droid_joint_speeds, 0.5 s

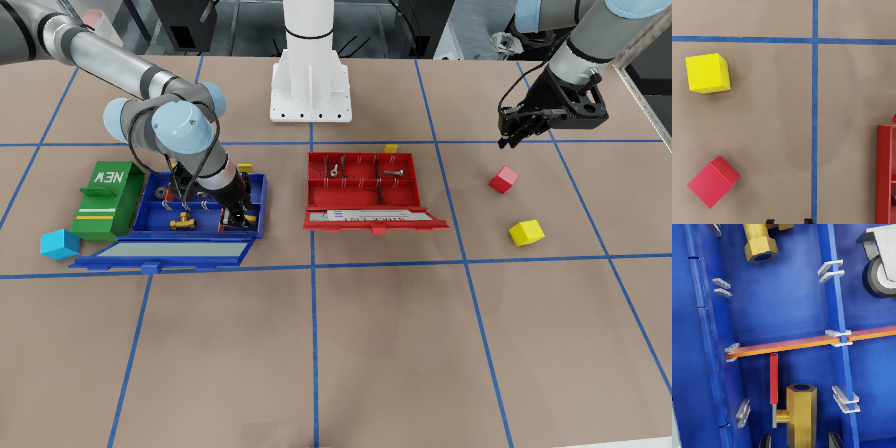R joints 36 -59 91 -78 115 165, 472 -169 54, 1 10 -100, -99 17 1, 44. L joints -52 -89 -127 -88 -123 -49, 386 448 218, 0 0 -100, -1 -100 0, 24. Camera 803 7 704, -41 7 -91, 5 100 5

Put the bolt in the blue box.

[0.01, 0.00, 0.04, -0.03, 0.01, -0.01, 0.74, 0.00, 0.00, 0.00, 0.00, 0.00, 0.00, 0.73]
